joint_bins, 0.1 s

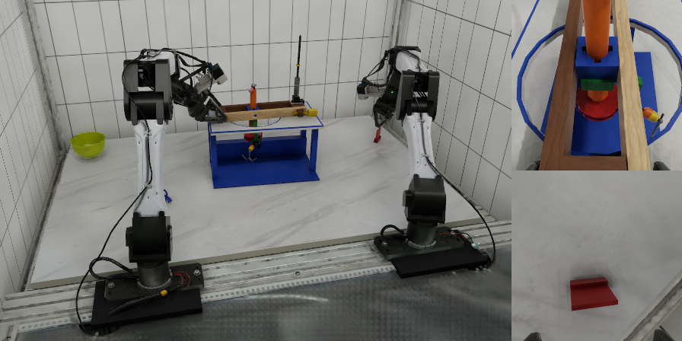R joints -19 151 154 -77 -10 -64, 536 -464 85, 31 7 -95, 69 -71 17, 65. L joints -9 124 115 -63 55 73, 443 89 196, 4 -84 -55, -100 0 -7, 63. Camera -759 259 685, 85 -19 -49, -22 -98 0

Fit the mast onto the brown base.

128 128 128 128 128 128 185 128 128 131 126 126 128 62
